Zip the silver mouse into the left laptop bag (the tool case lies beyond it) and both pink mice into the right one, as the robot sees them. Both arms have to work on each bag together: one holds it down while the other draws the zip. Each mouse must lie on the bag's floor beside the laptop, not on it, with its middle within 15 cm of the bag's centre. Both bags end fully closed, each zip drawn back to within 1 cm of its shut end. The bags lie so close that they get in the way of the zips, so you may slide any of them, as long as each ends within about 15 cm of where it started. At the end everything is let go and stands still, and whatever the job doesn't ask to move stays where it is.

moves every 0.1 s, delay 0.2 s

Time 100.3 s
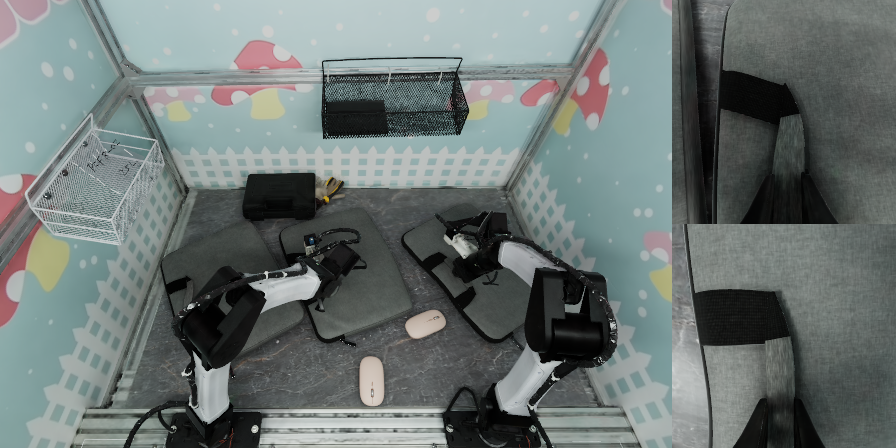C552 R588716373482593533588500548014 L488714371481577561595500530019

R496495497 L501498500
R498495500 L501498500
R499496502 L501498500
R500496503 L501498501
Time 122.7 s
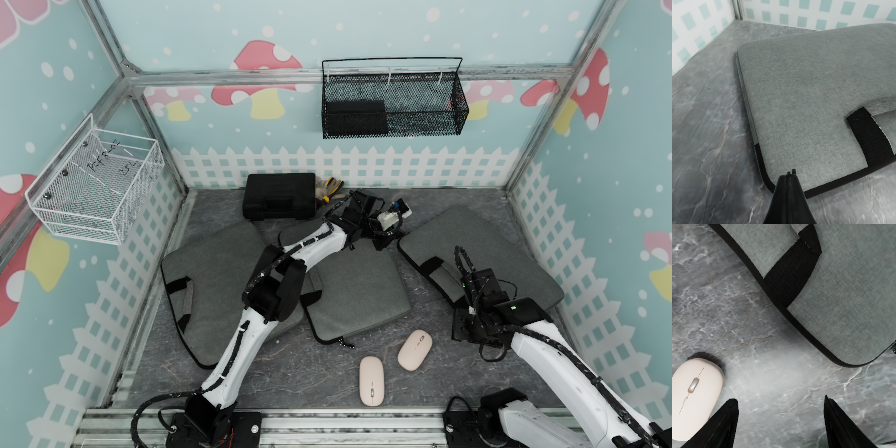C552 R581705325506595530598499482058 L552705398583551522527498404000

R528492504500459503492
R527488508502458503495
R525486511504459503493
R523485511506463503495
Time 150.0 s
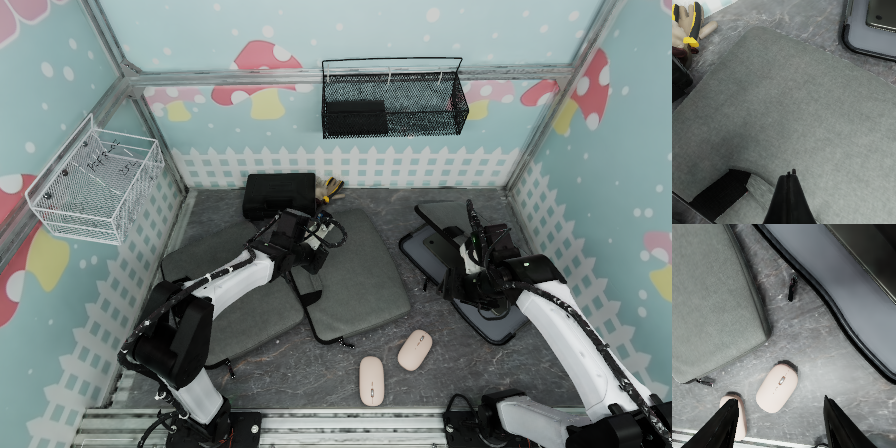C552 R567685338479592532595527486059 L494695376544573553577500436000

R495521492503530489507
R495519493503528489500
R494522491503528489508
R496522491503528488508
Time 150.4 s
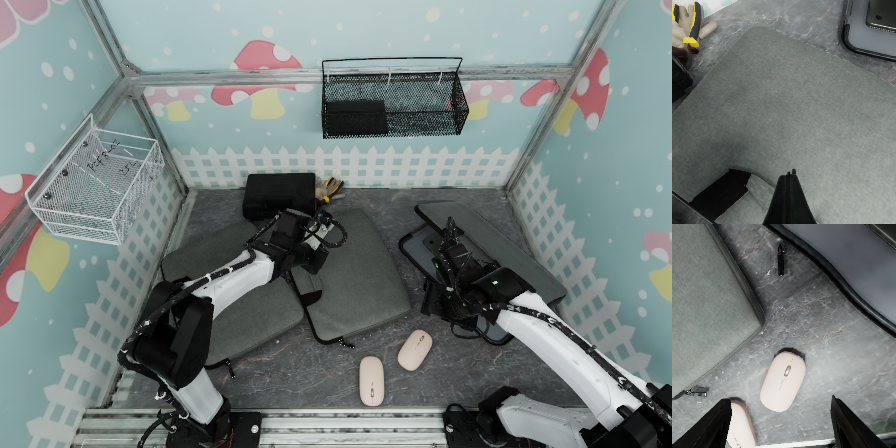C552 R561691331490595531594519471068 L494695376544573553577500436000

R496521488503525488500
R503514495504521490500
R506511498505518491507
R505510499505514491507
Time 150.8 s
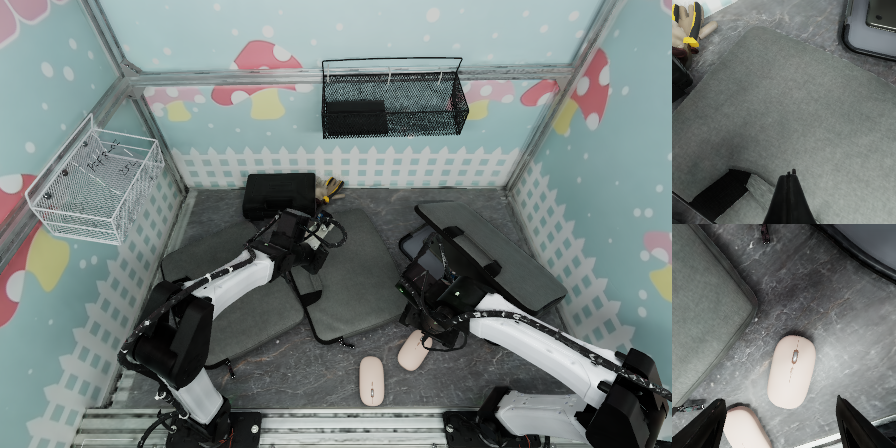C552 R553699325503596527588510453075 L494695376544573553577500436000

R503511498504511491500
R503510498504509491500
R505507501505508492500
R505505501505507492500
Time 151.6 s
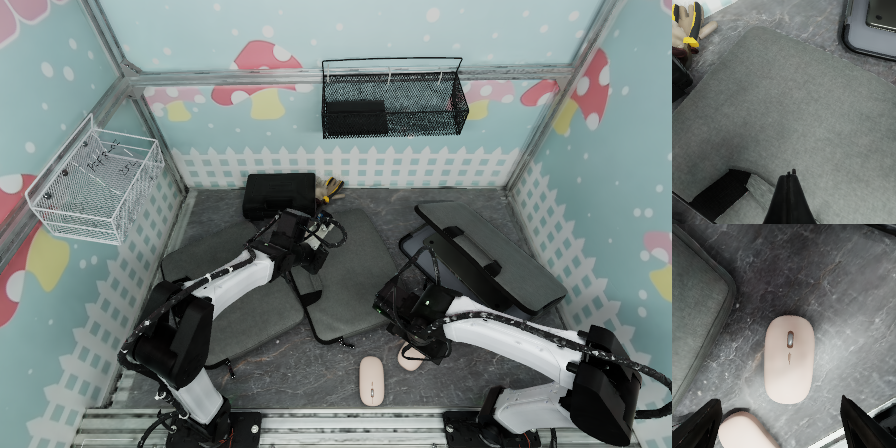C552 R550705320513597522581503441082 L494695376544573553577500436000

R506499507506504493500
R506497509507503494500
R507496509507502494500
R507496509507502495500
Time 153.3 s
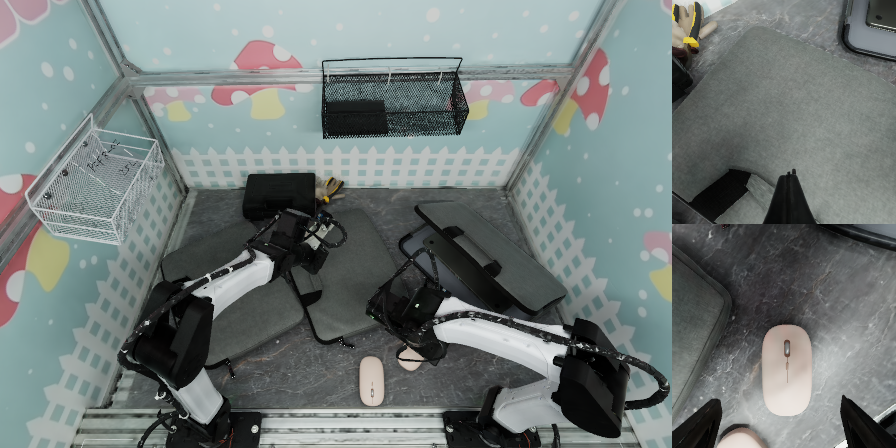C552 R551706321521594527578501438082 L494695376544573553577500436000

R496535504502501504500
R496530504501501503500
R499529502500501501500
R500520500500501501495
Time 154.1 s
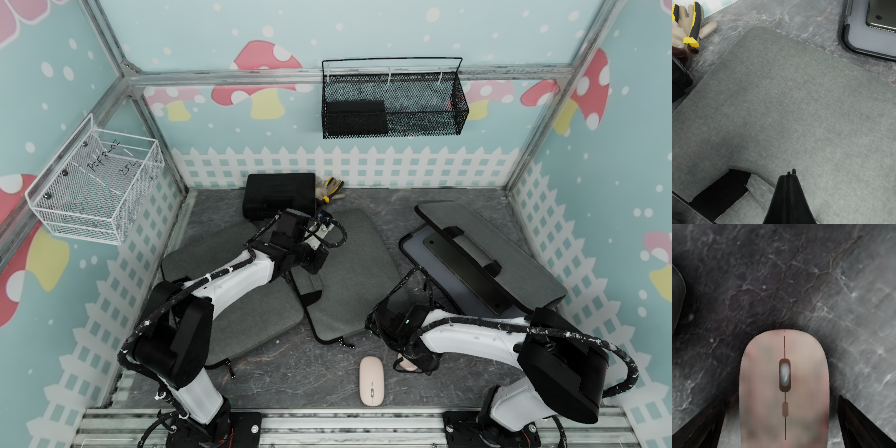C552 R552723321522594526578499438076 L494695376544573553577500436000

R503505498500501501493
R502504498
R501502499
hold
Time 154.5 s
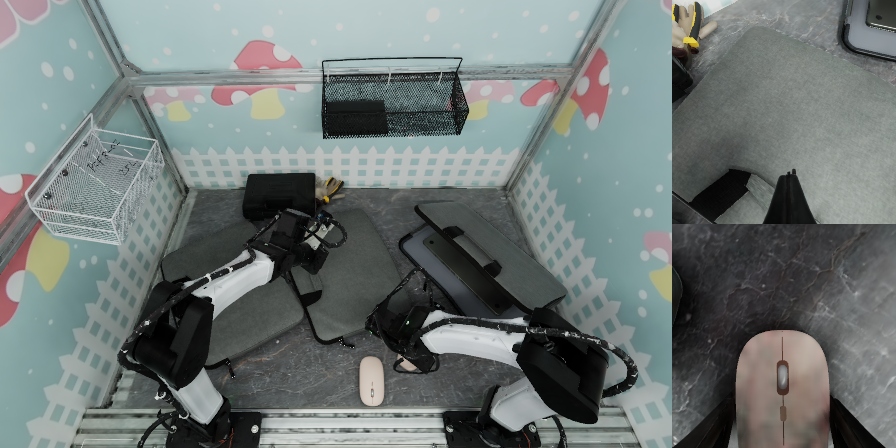C552 R552723321521594527578500438064 L494695376544573553577500436000

hold
hold
R500501499499500500495
R500501499499500500495
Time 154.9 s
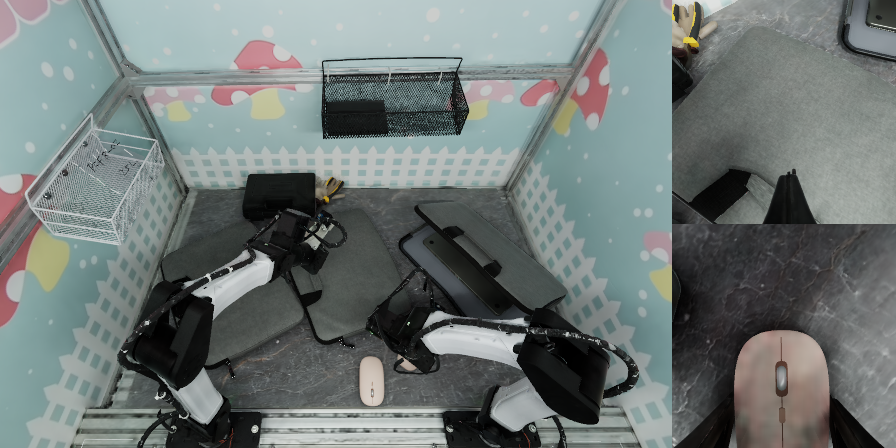C552 R552724321521594527578501437063 L494695376544573553577500436000

R501501499499500500490
R500501499499500500490
R500501499499500500490
R500501499499500500495
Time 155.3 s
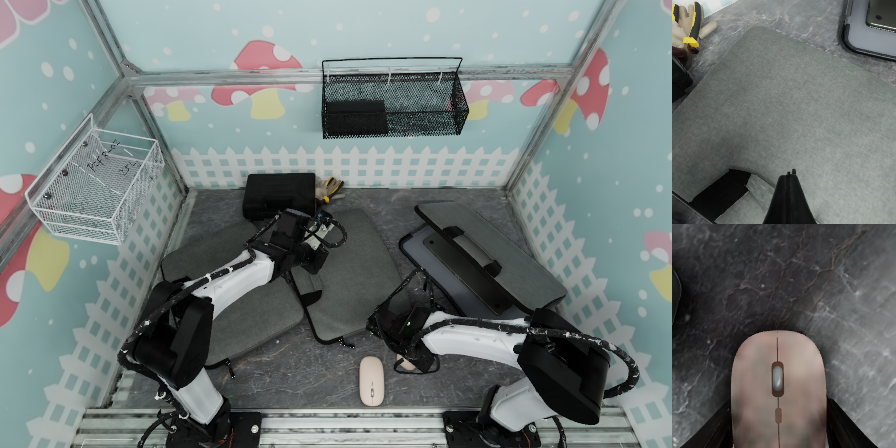C552 R552724321521594527578501437058 L494695376544573553577500436000

R500501499499500500495
R501499499499500500495
R501497498500500501505
R503479497499500499500
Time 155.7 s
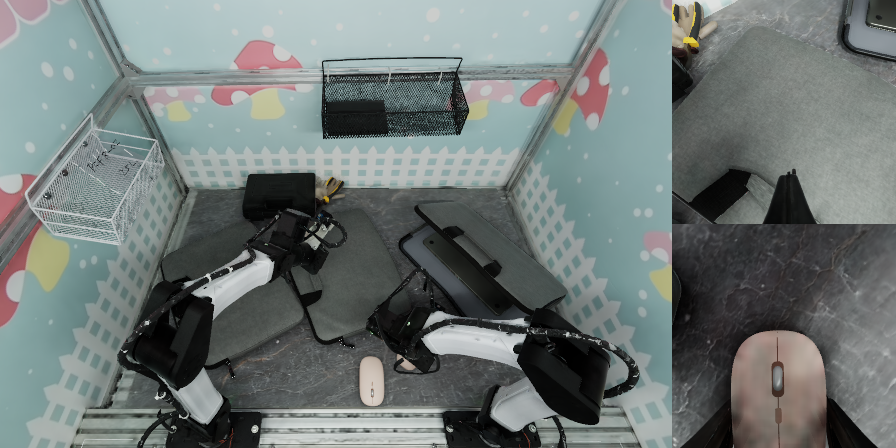C552 R552724321521594527578501437058 L494695376544573553577500436000

R506461495497500497500
R502445498499500498500
R497437503501500501500
R500455501
R505475498
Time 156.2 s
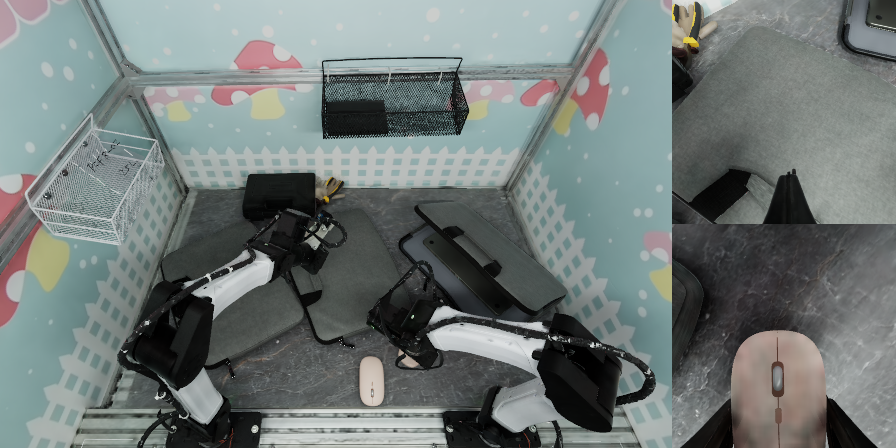C552 R551714321520594526578501437058 L494695376544573553577500436000

R508490496498500496500
R505493498499500497500
R502493500
R500493501
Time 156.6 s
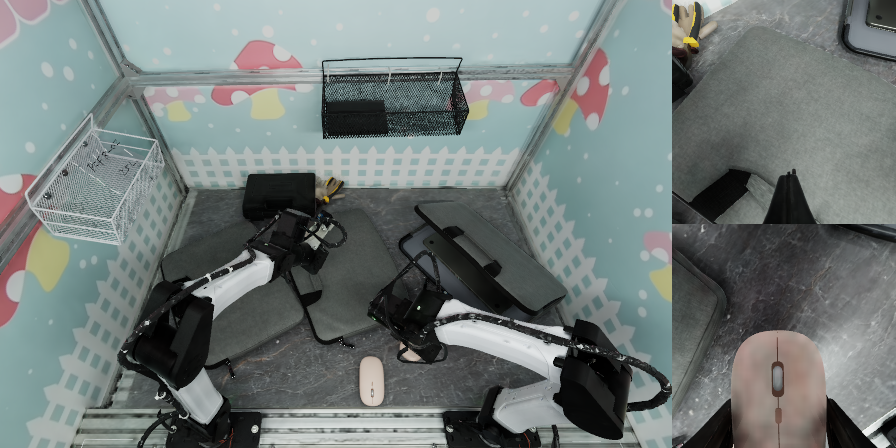C552 R551707320520595526578501437058 L494695376544573553577500436000

R499493502
R499494502
R500497501
R500498501
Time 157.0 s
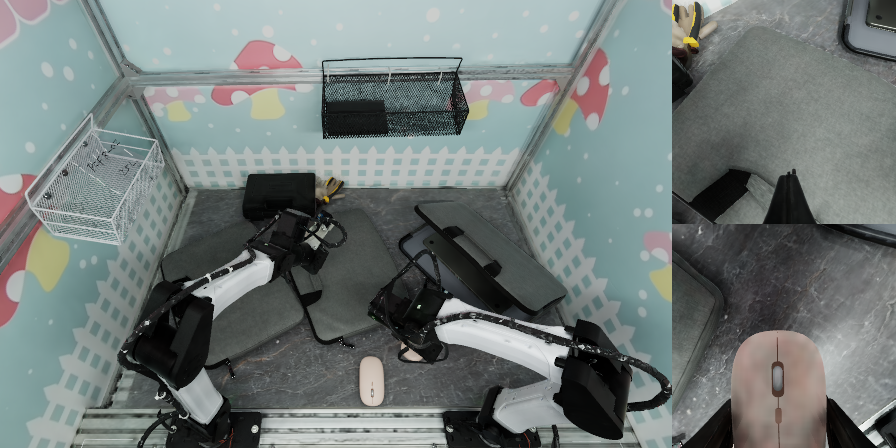C552 R552706320521595525578500437058 L494695376544573553577500436000

R500498501
R500498501
R500499502
hold
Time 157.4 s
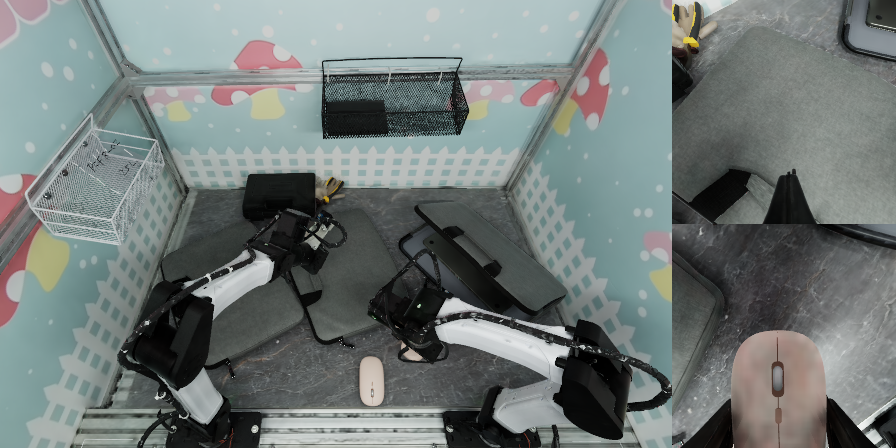C552 R552705320521594525578499437058 L494695376544573553577500436000

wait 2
R503500509501491498500
R508501518500483495500
R512503525500477493500
R513505527500473492500
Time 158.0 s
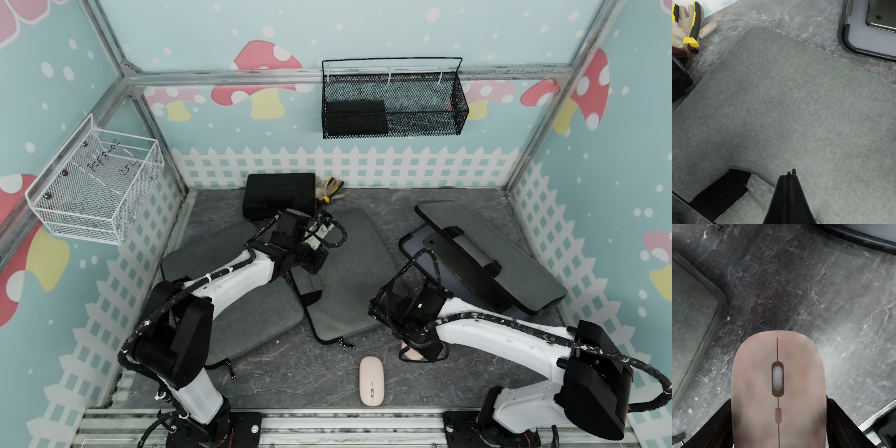C552 R552705321521594526578499438058 L494695376544573553577500436000

R513507527499470491500
R513508526499468490500
R512508527499468490500
R511508528499467490500
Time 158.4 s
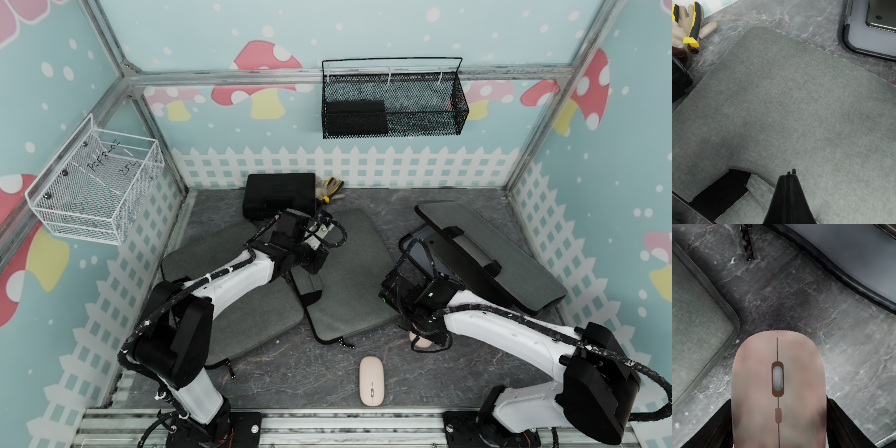C552 R557705330521593531590494458058 L494695376544573553577500436000

R510507529499467491500
R510507529500467491500
R509507528500467491500
R508507529500467492500
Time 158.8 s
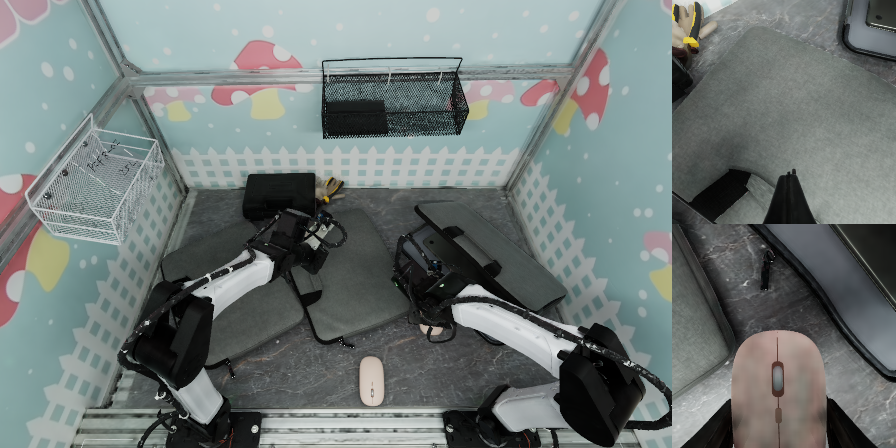C552 R562706337521591535597485481058 L494695376544573553577500436000

R507507530500467492500
R505508530499467493500
R502509527499468494500
R500511524498470495500
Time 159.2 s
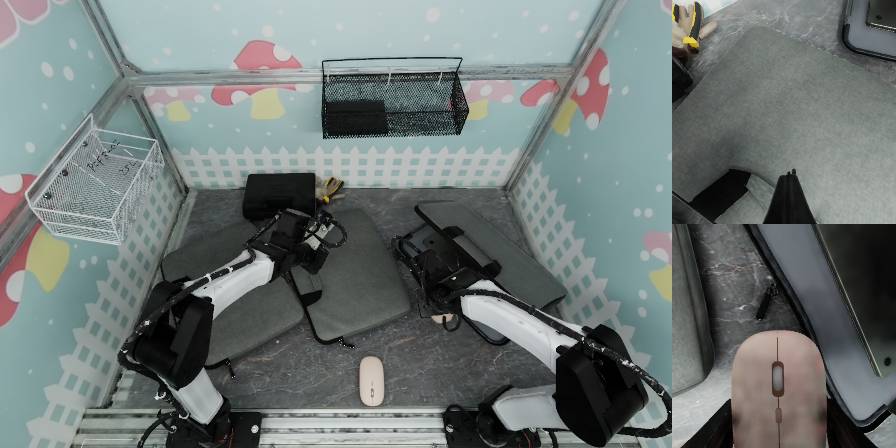C552 R568706346520589540596474511058 L494695376544573553577500436000

R498511520498474496500
R495511514499480499500
R494510512499483500500
R494510512499485501500
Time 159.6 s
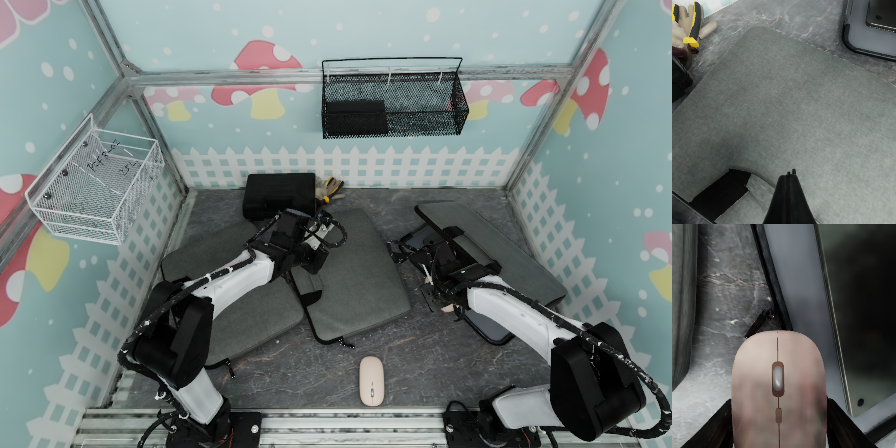C552 R572706353517588543588467533058 L494695376544573553577500436000

R496510512499487501500
R496510512499487501500
R495508512500487501500
R494507513501487501500
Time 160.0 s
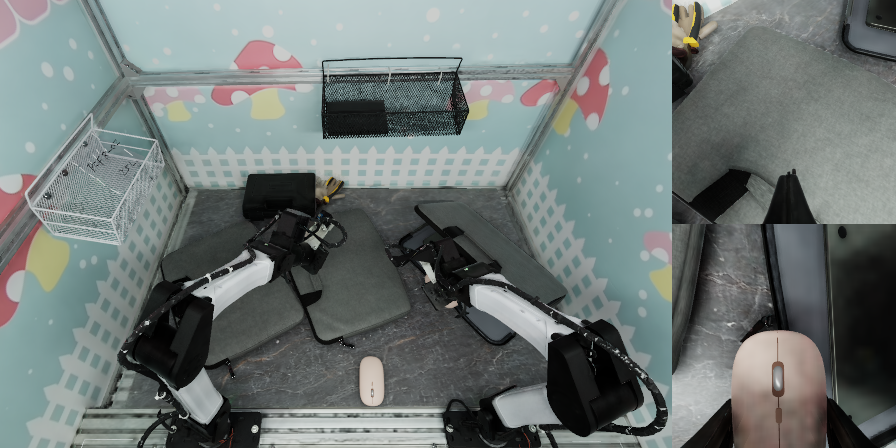C552 R573707355514589544583465543058 L494695376544573553577500436000

R493507511501490502500
R492507509501493503500
R492507507500495504500
R492506506500496504500
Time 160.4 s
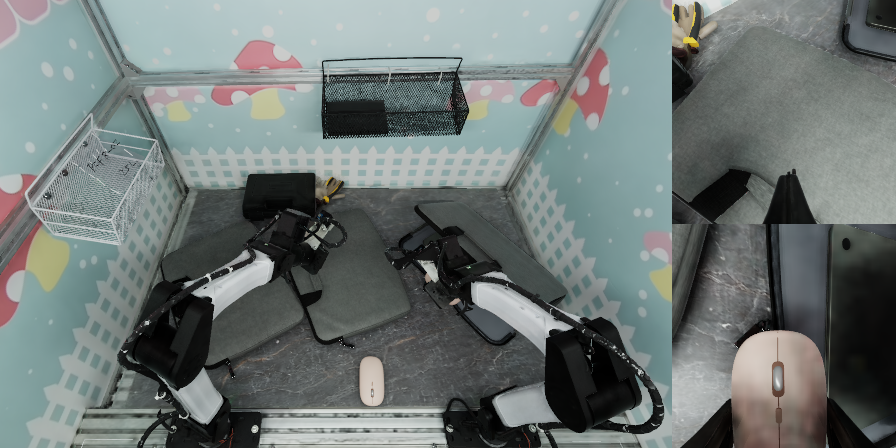C552 R574707357513588545578463550058 L494695376544573553577500436000

R492506506501497504500
R492505506501497504500
R493504505501498504500
R496504502500499503500
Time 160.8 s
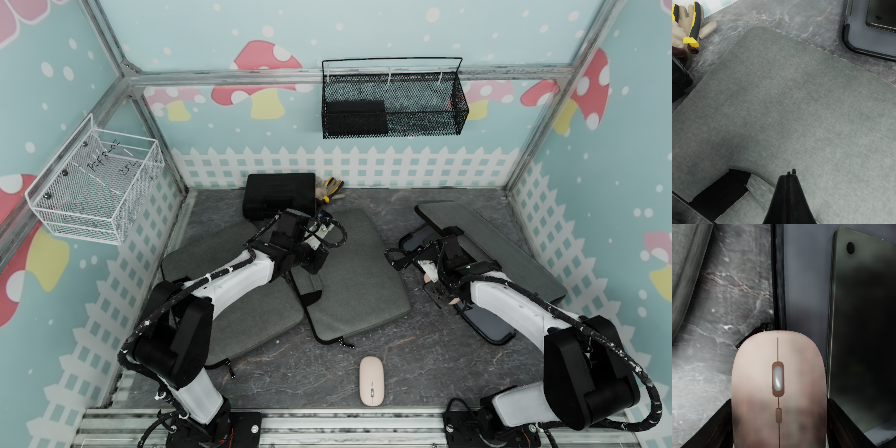C552 R573708358512589545577463552058 L494695376544573553577500436000

R498503500
R500503499
R501503498
R501503498
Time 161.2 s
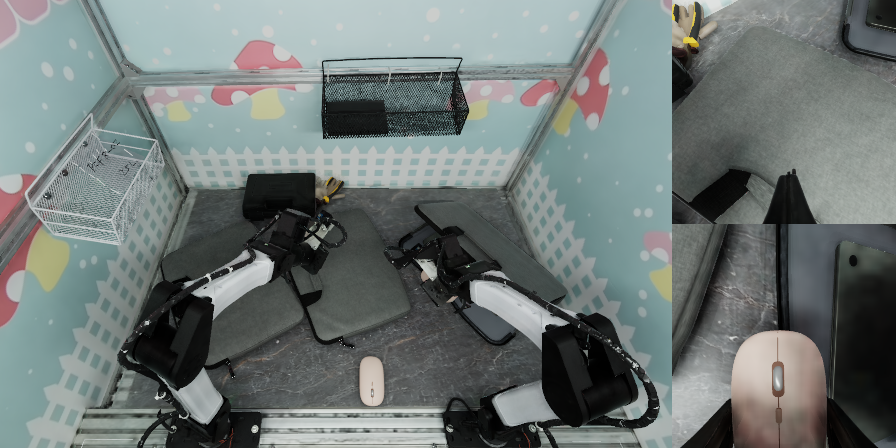C552 R571708359508588546577465553058 L494695376544573553577500436000

R501501498
hold
hold
hold
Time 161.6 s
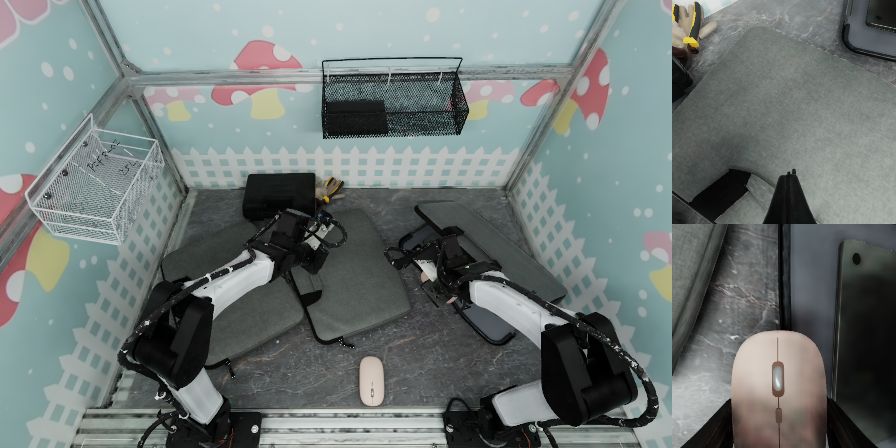C552 R571709359508589546577466553058 L494695376544573553577500436000

R500502514502500498500
R500503529504500496500
R499502532505500496500
R498497541507500496500
R497493547508499497500
R500495551507499498500
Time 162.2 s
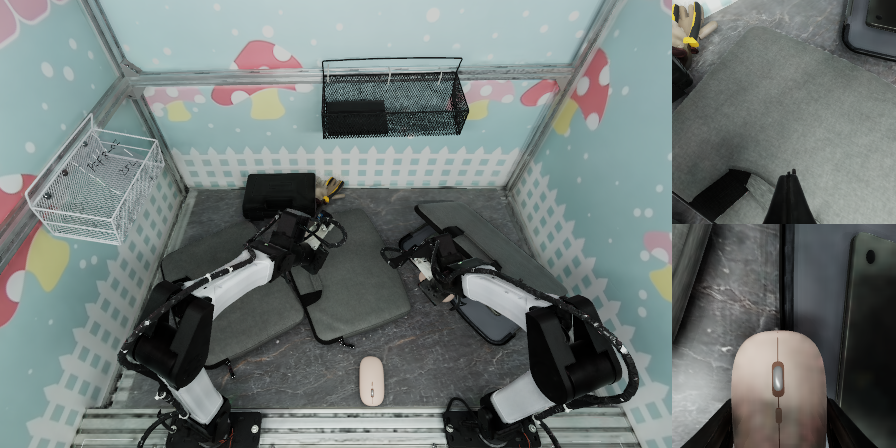C552 R571714363511590543576465554058 L494695376544573553577500436000

R503498549506499499500
R506501539504500501500
R508507531502500503500
R511514521500501503500
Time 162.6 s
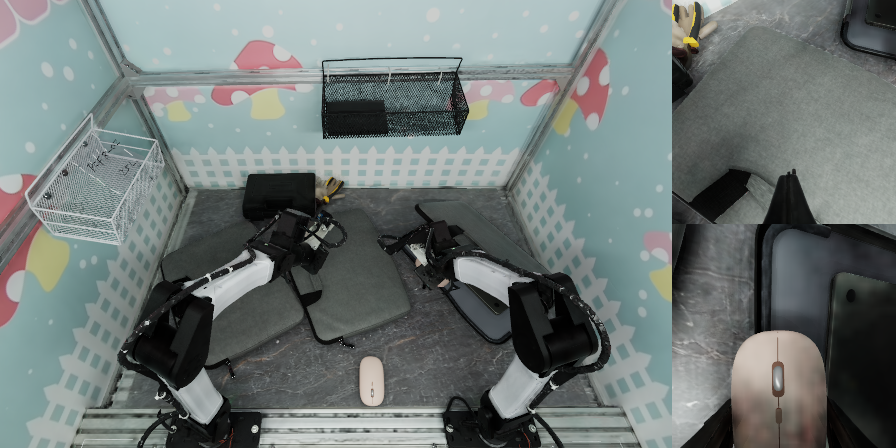C552 R571715375511588546575462554058 L494695376544573553577500436000

R509518511497500503500
R502507508499499503500
R498502507
R497502505
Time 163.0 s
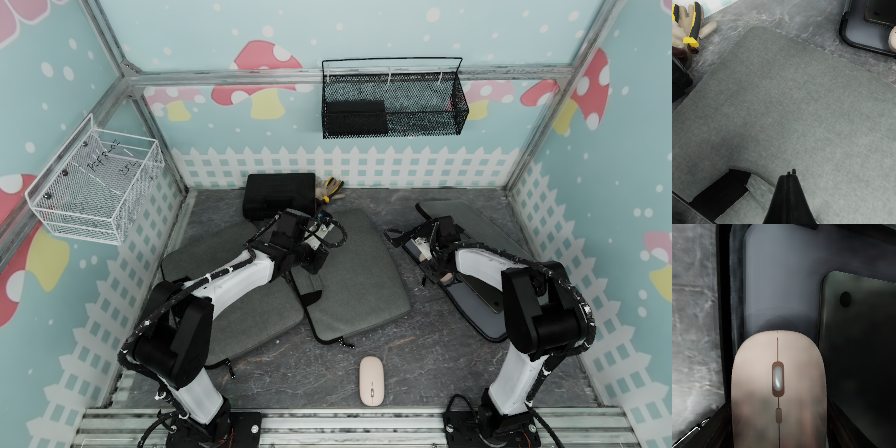C552 R575719380511589545577464552058 L494695376544573553577500436000

R496501505
R495499504
R495499504500498501514
R496498502
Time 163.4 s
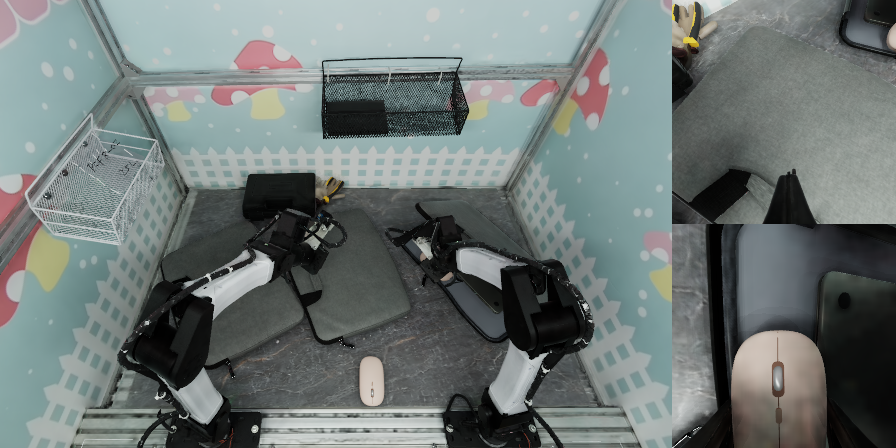C552 R576720381510589545578464552058 L494695376544573553577500436000

R497499501
R497502498499499501491
R497502498499500501495
R498502498499500500495
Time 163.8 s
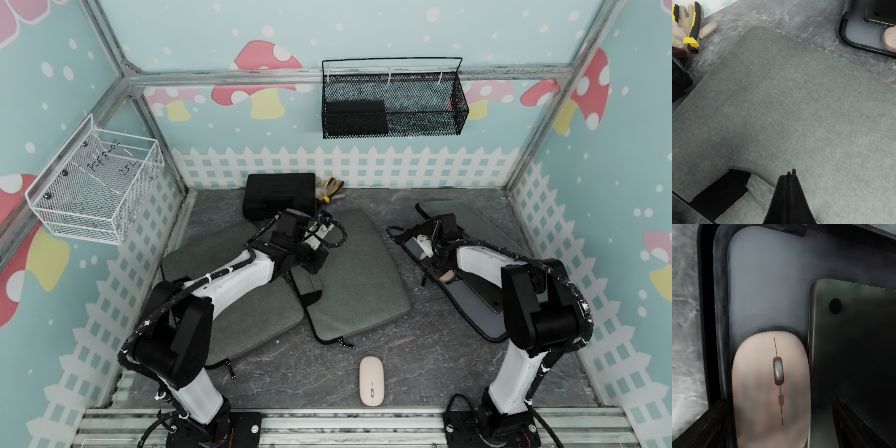C552 R576719383510588546578464552069 L494695376544573553577500436000

hold
hold
hold
hold
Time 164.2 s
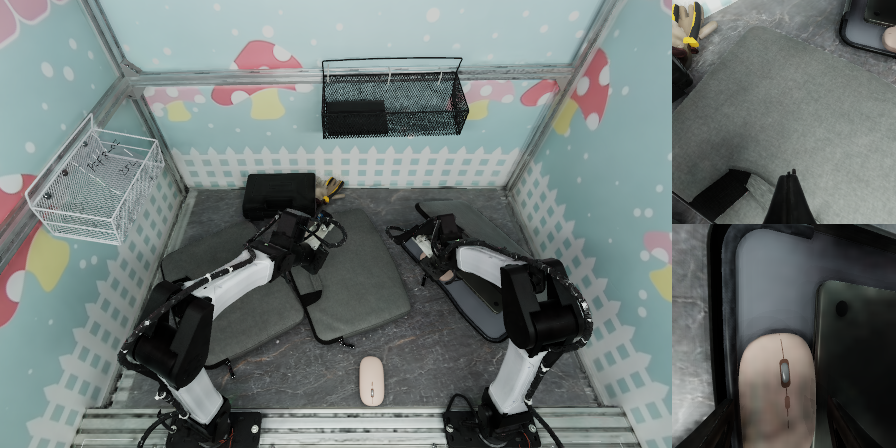C552 R576719383508589546578466553062 L494695376544573553577500436000

hold
hold
hold
hold
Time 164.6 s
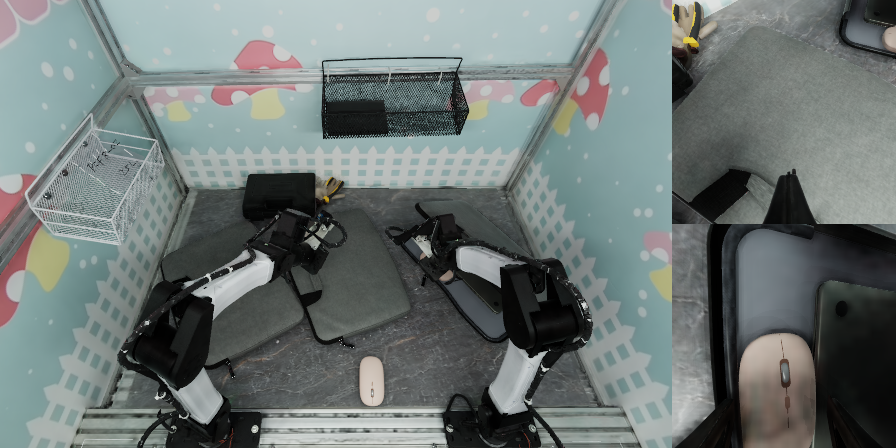C552 R576719383509588546577465553062 L494695376544573553577500436000

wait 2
R499492497506499496500
R497483496513498492500
R491477486514497494504
R486474479512496498505
R485475479510496501500
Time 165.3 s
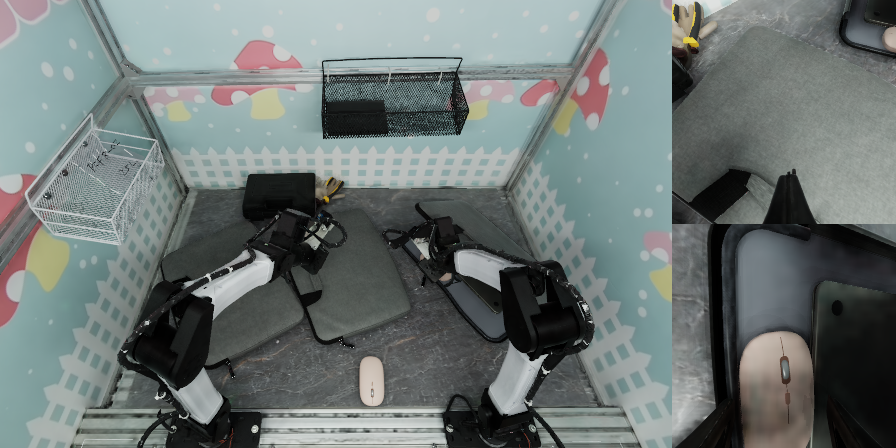C552 R575718381513586550575459551063 L494695376544573553577500436000

R487484483507497502500
R490489485502499503500
R496487489500502504500
R498485490500503505500
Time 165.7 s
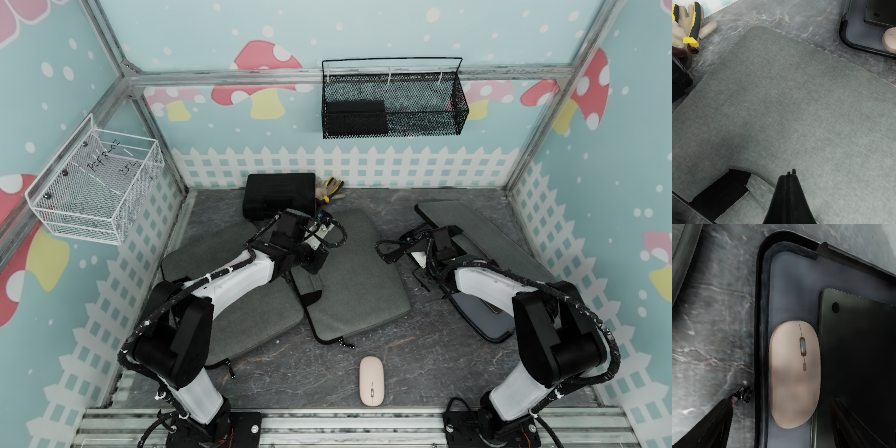C552 R570713374511582556572454552066 L494695376544573553577500436000

R498483492500502505500
R496483495501502505500
R496483496501501504500
R495482497502501504500
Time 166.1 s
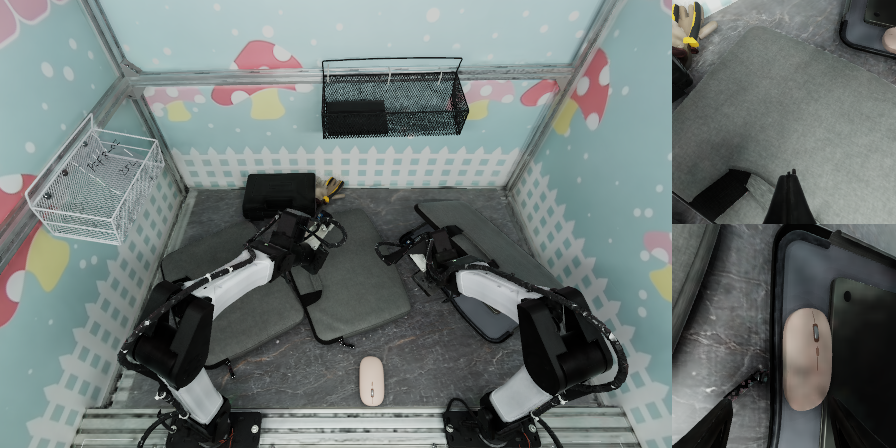C552 R569712370510585552574458553066 L494695376544573553577500436000

R496481498502501504500
R497482500503501504500
R497483503504501504500
R498485504504501503500
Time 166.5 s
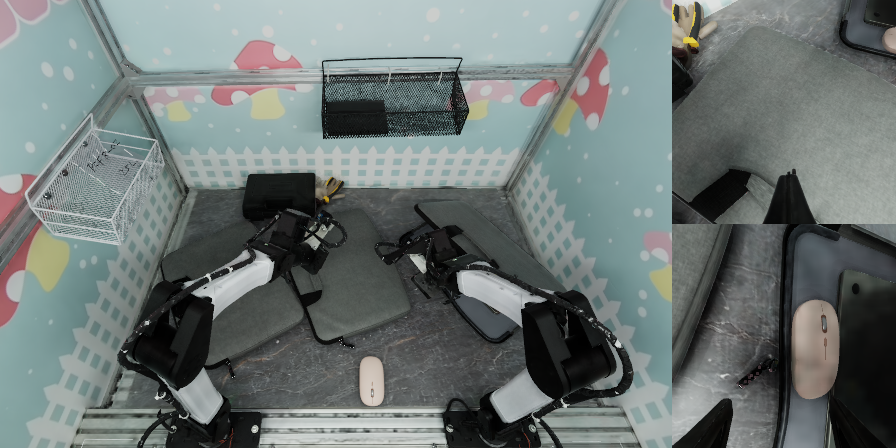C552 R568711367509587549575461554066 L494695376544573553577500436000

R498485505505501503500
R498485507506501503500
R498485507506501503500
R499486507505500502500
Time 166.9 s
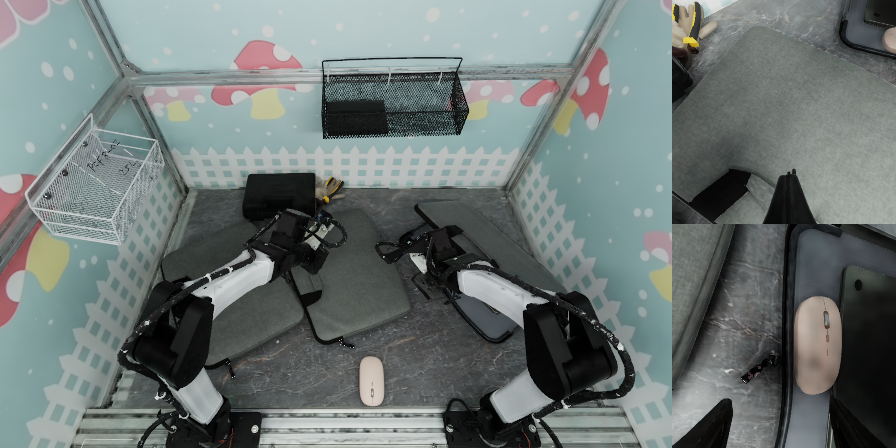C552 R568711366509587548575463554066 L494695376544573553577500436000

R499491506504500501500
R500495505
R501499502
hold
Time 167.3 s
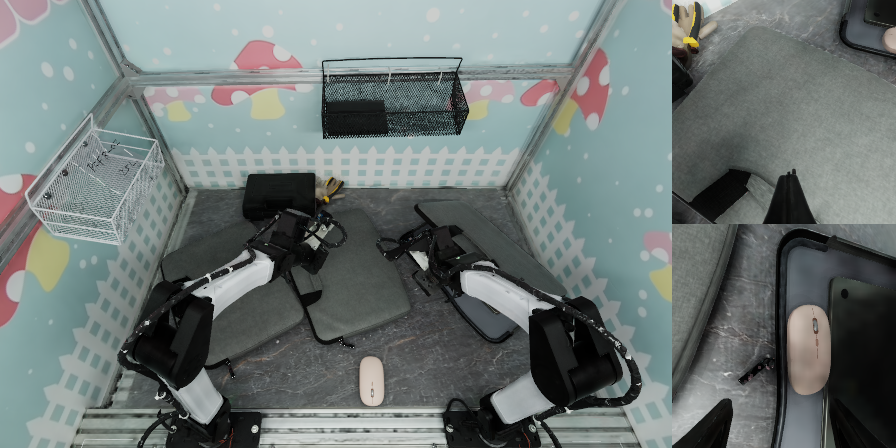C552 R567707368507586551576462552066 L494695376544573553577500436000

hold
hold
hold
hold
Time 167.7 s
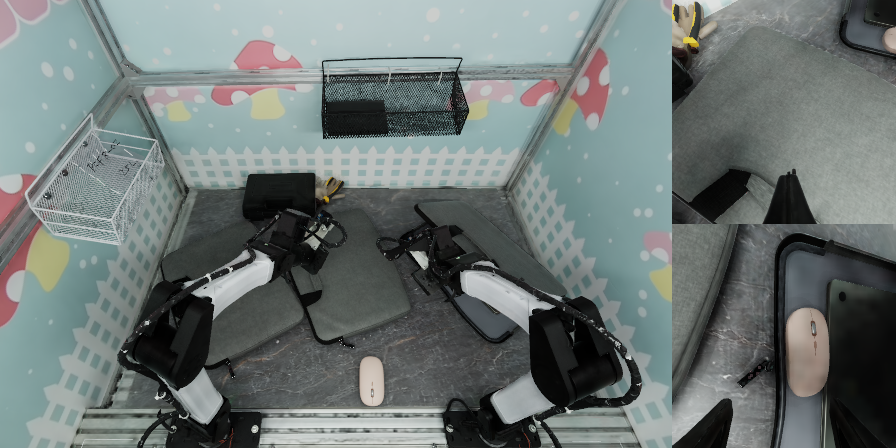C552 R567707368507585552576462552066 L494695376544573553577500436000

R493501486499504502500
R485501473497509505500
R480503461496513506500
R489508465494512504500
R495512462492516503506
R495513459492518503506
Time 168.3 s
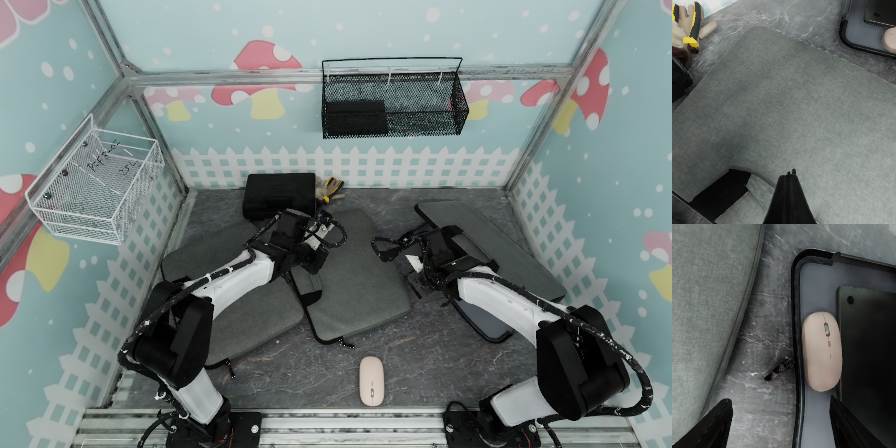C552 R560704363503585553581466549066 L494695376544573553577500436000

R491512453492520503500
R495510462493516502500
R498509464494517501500
R497509462494518501500
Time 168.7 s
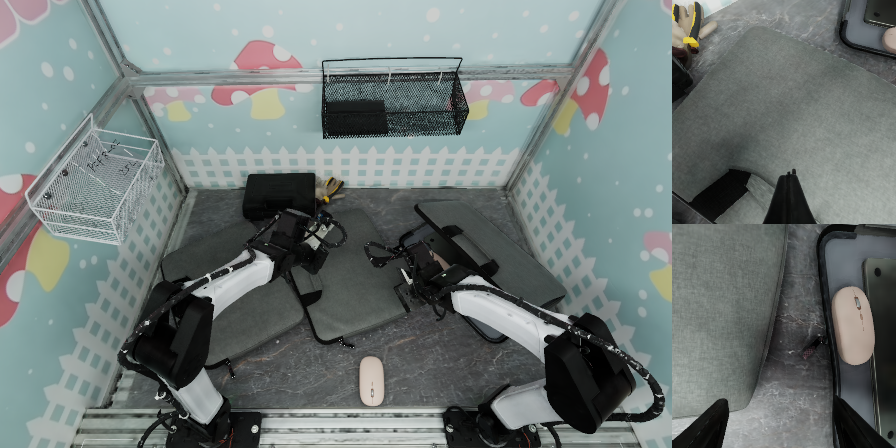C552 R554705354503587549587473542072 L494695376544573553577500436000

R492508456494519502500
R488507453494518503505
R490506455495520503505
R491504457496520503500
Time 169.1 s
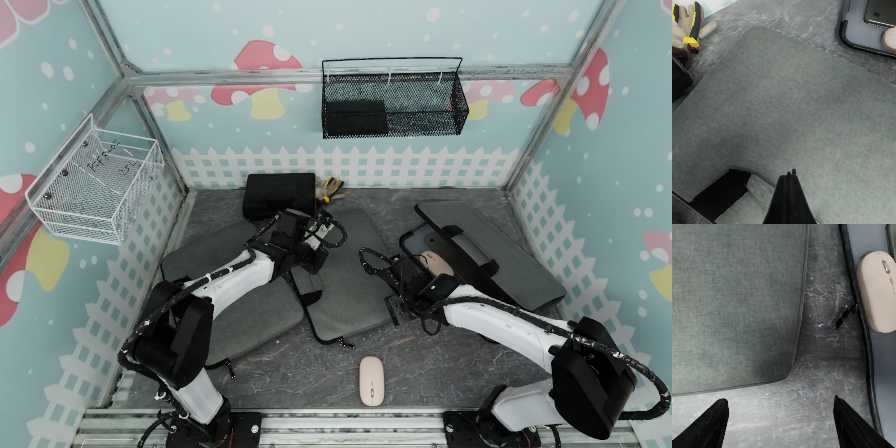C552 R548705344503589545593480532072 L494695376544573553577500436000

R490503460496519502500
R488500462497518502500
R486499465498517502500
R485501465498515501500
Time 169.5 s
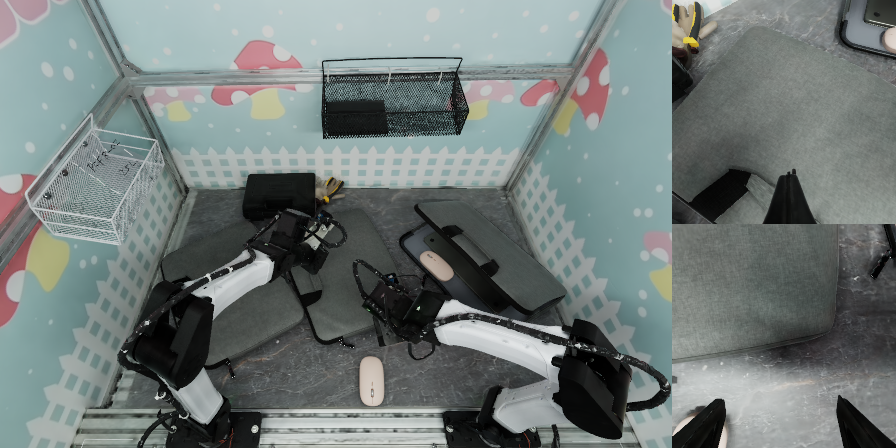C552 R540706330502592540597489521076 L494695376544573553577500436000

R487503464497515500500
R489504466497514499500
R495503476498512498500
R498504480498511498506
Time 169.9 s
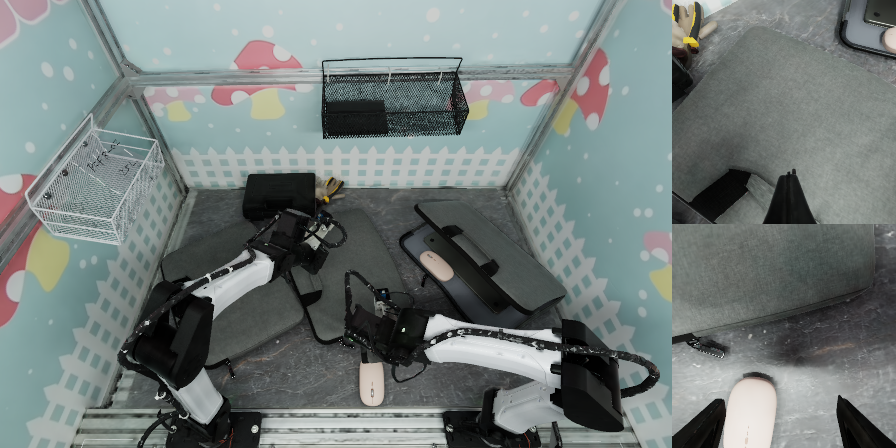C552 R530705318498593537599497512076 L494695376544573553577500436000

R500504483498509497506
R498504482498507497500
R499505484498506496500
R501505486499506496500
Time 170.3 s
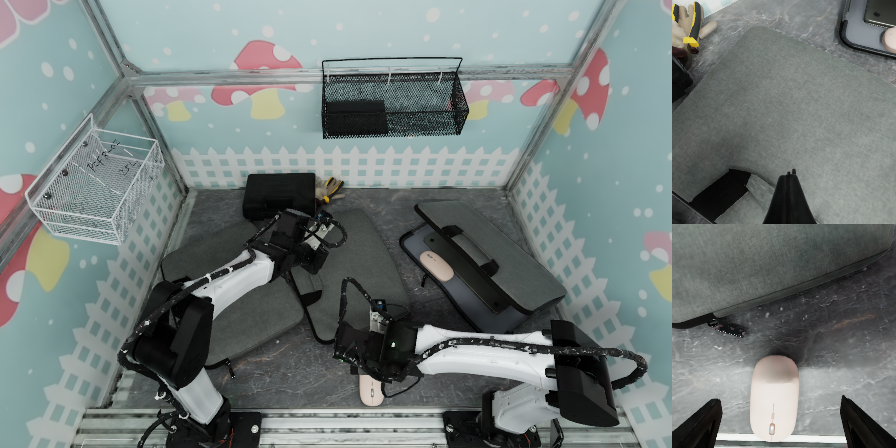C552 R525704310497593535600502503081 L494695376544573553577500436000

R504505489499505495500
R504505490499504495500
R505505492499504495500
R504505491499503494500
